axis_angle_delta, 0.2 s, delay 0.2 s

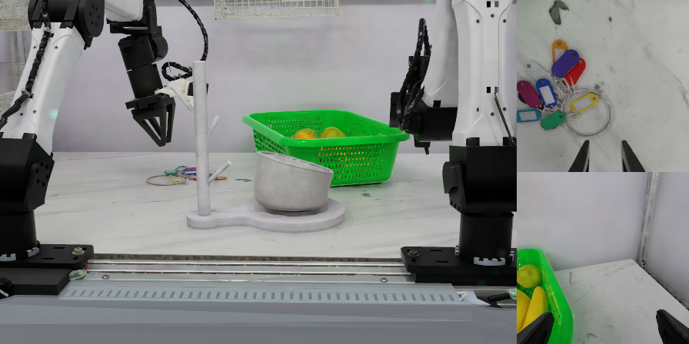R 423 -317 154, 96 -27 -5, -27 -96 -1, 92. L 443 190 93, 0 -26 -97, -99 16 -5, 25. Camera -806 -67 321, 97 6 -23, 6 -100 -1

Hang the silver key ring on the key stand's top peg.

right position: 0.0 0.0 0.0
left position: -0.3 0.7 -6.1; rotation: 0.35 0.48 -0.81 4.9; gripper: 2.6
